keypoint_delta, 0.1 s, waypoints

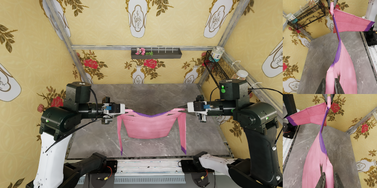R 167 417 264, -88 43 23, -1 -48 88, 11. L -71 419 261, 87 42 27, 4 47 -88, 12. Camera 877, 0 77 64, 100 0 0

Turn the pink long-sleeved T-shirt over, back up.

R498498504501496511501507491 L500500503500494512501505492
